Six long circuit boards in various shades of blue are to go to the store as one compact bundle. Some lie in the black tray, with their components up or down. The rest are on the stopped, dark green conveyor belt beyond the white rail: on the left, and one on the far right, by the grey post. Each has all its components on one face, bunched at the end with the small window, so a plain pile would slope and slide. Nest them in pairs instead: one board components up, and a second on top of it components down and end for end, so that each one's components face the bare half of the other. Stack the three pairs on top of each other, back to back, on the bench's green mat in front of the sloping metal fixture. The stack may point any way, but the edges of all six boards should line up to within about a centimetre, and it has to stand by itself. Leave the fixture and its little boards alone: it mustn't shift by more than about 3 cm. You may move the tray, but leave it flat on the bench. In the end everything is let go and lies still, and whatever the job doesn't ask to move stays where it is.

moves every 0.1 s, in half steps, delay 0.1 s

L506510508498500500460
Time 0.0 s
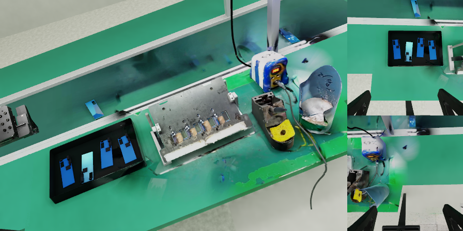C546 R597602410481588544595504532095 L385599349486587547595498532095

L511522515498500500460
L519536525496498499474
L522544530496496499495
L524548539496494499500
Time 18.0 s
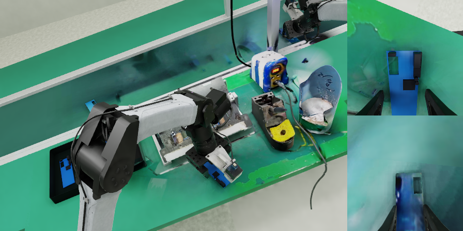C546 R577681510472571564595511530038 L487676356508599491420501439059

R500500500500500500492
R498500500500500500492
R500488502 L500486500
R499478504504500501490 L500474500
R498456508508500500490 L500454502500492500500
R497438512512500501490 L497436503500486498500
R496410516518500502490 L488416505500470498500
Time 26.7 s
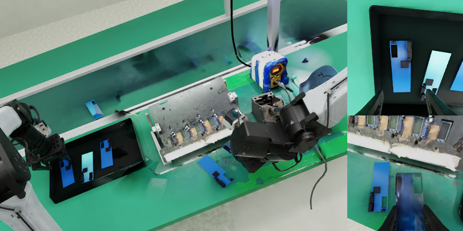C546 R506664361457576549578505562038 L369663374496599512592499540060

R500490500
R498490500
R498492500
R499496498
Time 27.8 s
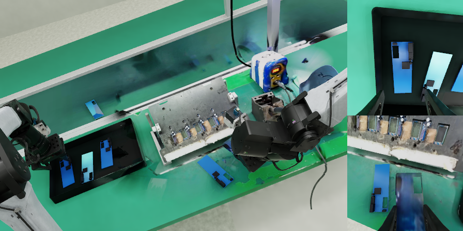C546 R506662361455575550578506562038 L368663374496599512592499540056

R437524497
R427538497501498494490 L497512503
R431544498502498492490 L495524503
R447536497502498492490 L495526503
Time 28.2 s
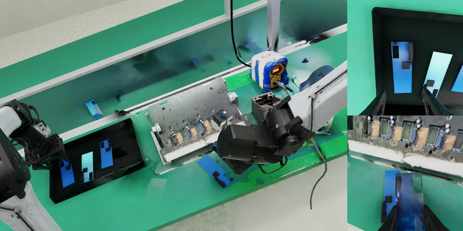C546 R496664360455574549578507562038 L368663374495599512592499540054

R457534498502498492490 L496542501
R466534498502498492490 L495550503
R466538498502498492490 L497552503
R480536499502498490490 L497538503
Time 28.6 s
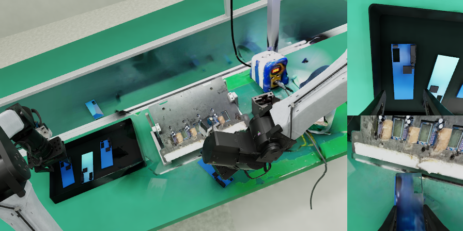C546 R489667360455574549578507562038 L367667374496599512592499540054

R486536499502498492490 L497530503
R488532499502498492490 L497526503
R487534501502498492490 L498530501
R485534501501498494490 L500532500
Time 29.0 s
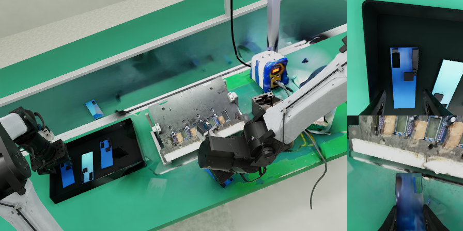C546 R487670360456575549578505562038 L367671375495599513591499540054

R489534502501498494490 L500532500
R489534502 L500530500
R489530502 L502524500
R492528500 L502520499
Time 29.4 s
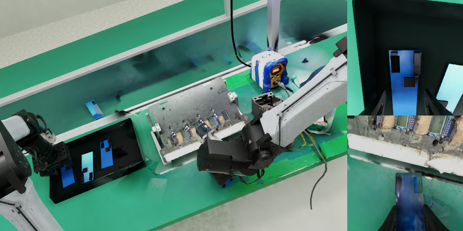C546 R486672360456575549578505562038 L367674375495599513591499540054

R492526500 L502518499
R494526501 L503518497
R496526501 L503516497
R496526501 L503516497
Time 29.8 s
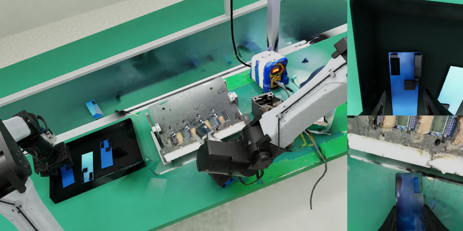C546 R486673360456575549578505562038 L366675375495599513591499540054

R496526501501498494490 L503514497
R498526501501498494490 L503514497
R498520501 L503512497
R496506501 L503508497
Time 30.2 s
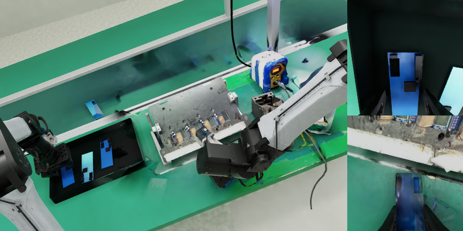C546 R486676360457576550578504562038 L367676375495599512591499540054

R494496501 L502504499
R494496501 L502504499
L502504499
L502504499
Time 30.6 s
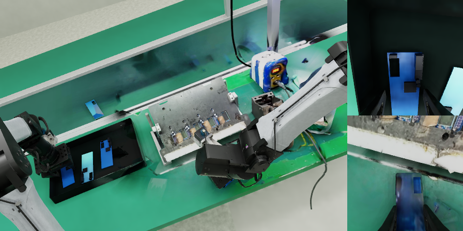C546 R485675360457575550578503563038 L367676375495599512591499540054

L502504499
R502502500 L502504499
L502504499
L502504499
L502504499
L502504499
L500504498
R502502500500500500523 L502504499498500500476
R502502500500500500523 L502504499498500500476
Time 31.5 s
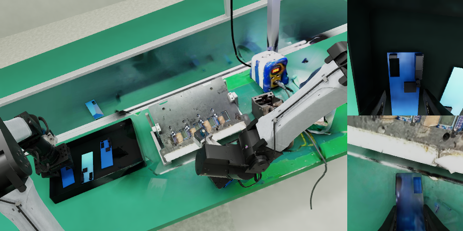C546 R485676360457575550578503563044 L366676375494599512592500540043

R502502500500500500516 L502502499500500498487
L502502499499500498492
L502502499499500498492
L502502499499500498492
R504490501 L502490500
R504478499 L502478500
R507458496 L502458500
R510438494502498500500 L502438500
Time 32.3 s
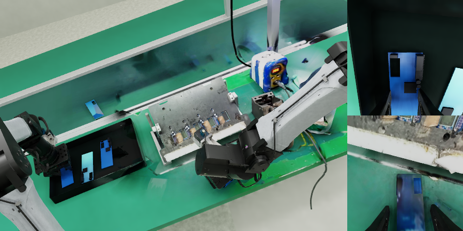C546 R486676360458576550578502563059 L366676375495599511592500540038

R514410493505494505500 L508412500500498500490
R515382489506492510500 L512390503503496503490
R526372488508490510500 L529382499505492505490
R542386488509488506500 L543376494508490508490
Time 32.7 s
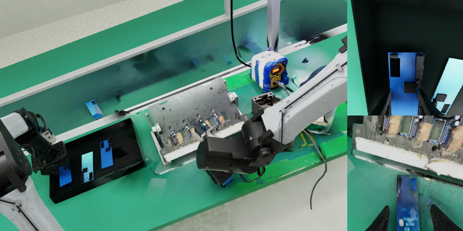C546 R486663359453573550576505565059 L368670373498600507591499541038

R556410491510488500500 L562384490508488510490
R560426492509490498500 L570398484508488510490
R555436493508490500500 L576424473504486509490
R551440494508492500500 L576440467502484507490
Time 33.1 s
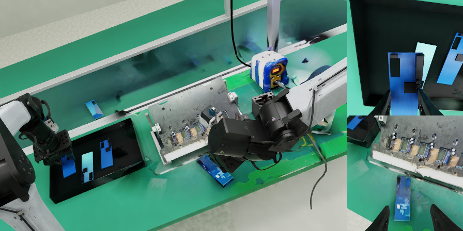C546 R492653358450571550573504568059 L379660373496600509591500542038

R548444495506492501500 L575448471504482509490
R545446494506492501500 L574448475506482510490
R547450495506494501500 L574450475508482510490
R549450493506494501500 L572454476508482510490
